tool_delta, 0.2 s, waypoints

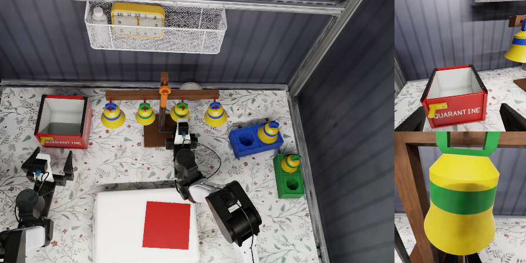R 68 1065 537, -8 1 100, 100 -1 8, 10. L -314 1047 396, 8 0 100, 99 7 -8, 92. Camera 1205, 11 90 43, 99 -12 0

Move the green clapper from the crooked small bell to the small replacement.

R509503495500501501490 L500501500500500500501
